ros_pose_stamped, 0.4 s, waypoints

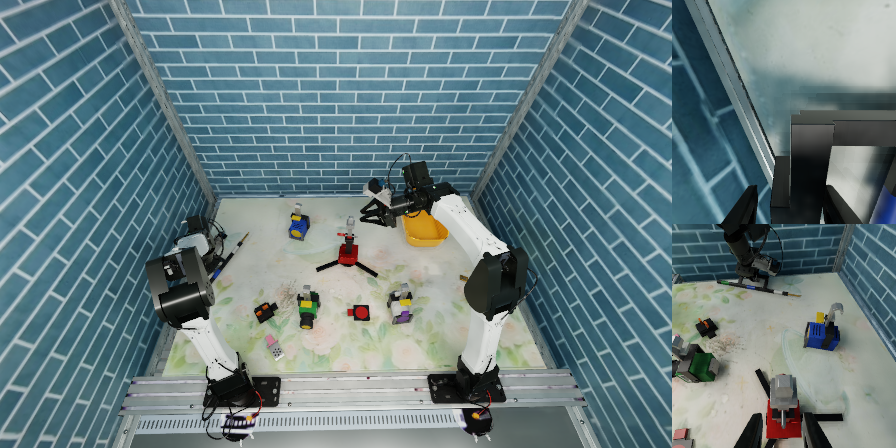R 417 -38 256, 11 87 -48, 99 -11 1, 28. L 380 517 33, 18 42 -89, -34 -82 -46, 44. Camera -127 61 877, 64 -2 -77, -2 -100 1
right_pose: {position: {x: 0.4168, y: -0.0383, z: 0.2559}, orientation: {x: -0.641, y: -0.574, z: -0.383, w: 0.336}}
right_gripper: {position: 0.0277}
left_pose: {position: {x: 0.3803, y: 0.5172, z: 0.0335}, orientation: {x: -0.953, y: 0.190, z: -0.050, w: 0.232}}
left_gripper: {position: 0.0444}

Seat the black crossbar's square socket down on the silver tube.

right_gripper: {position: 0.0278}
left_pose: {position: {x: 0.3813, y: 0.5165, z: 0.0343}, orientation: {x: -0.953, y: 0.192, z: -0.051, w: 0.230}}
left_gripper: {position: 0.0000}
